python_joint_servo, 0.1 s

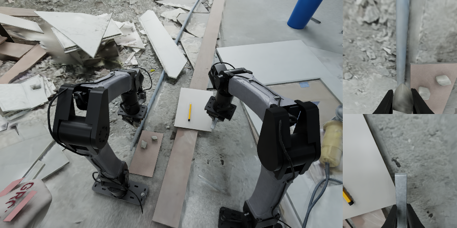R joints 28 107 87 -63 4 41, 339 -64 88, 13 -1 -99, -24 -97 -3, 14. L joints 6 89 60 -62 1 4, 250 259 58, -4 0 -100, 3 -100 0, 26. Camera -128 -5 709, 57 16 -80, 27 -96 -1
right.servo_j([0.483, 1.872, 1.521, -1.097, 0.078, 0.719])
right.gripper.move(0.014)
left.servo_j([0.103, 1.560, 1.048, -1.085, 0.009, 0.068])
left.gripper.move(0.026)

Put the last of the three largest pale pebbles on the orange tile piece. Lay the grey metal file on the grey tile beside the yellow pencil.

right.servo_j([0.518, 2.000, 1.669, -1.162, 0.071, 0.614])
right.gripper.move(0.000)
left.servo_j([-0.003, 1.415, 0.914, -1.078, 0.013, -0.063])
left.gripper.move(0.004)
